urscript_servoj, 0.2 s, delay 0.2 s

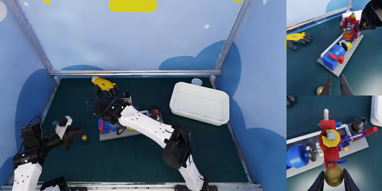R joints 59 121 120 -83 33 64, 300 9 185, 51 -20 -84, -17 -98 13, 30. L joints 17 42 32 -31 55 35, 235 235 196, 66 -65 -38, -71 -71 0, 16. Camera -125 -58 883, 64 -1 -77, -1 -100 0
servoj([1.0263, 2.1077, 2.1000, -1.4429, 0.5700, 1.1118]) # right
rq_move(175) # right
servoj([0.3022, 0.7357, 0.5555, -0.5375, 0.9663, 0.6121]) # left
rq_move(213) # left

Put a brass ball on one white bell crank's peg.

servoj([1.0241, 2.1143, 2.1036, -1.4544, 0.5698, 1.1154]) # right
rq_move(255) # right
rq_move(215) # left
